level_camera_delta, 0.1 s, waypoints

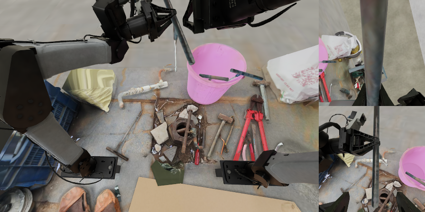R 86 165 310, -37 63 68, 92 14 37, 71. L 32 221 445, 95 -11 28, -1 -95 -31, 18. Camera 863, -4 88 47, 100 4 0

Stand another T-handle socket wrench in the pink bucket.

R494514515500501500501 L500474495507502498482
